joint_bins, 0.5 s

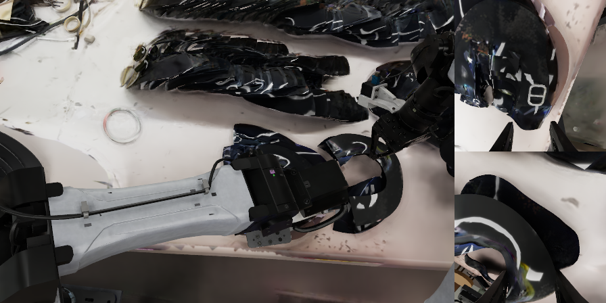R joints -1 124 97 -77 -10 -36, 357 -276 55, -23 18 -96, 52 -81 -28, 50. L joints -65 109 85 -58 -10 12, 190 -42 98, 22 -7 -97, -95 -24 -20, 40. Camera 18 13 723, 41 3 -91, 11 -99 2

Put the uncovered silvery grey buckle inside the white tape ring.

128 129 128 128 128 128 127 126 132 121 140 126 134 108
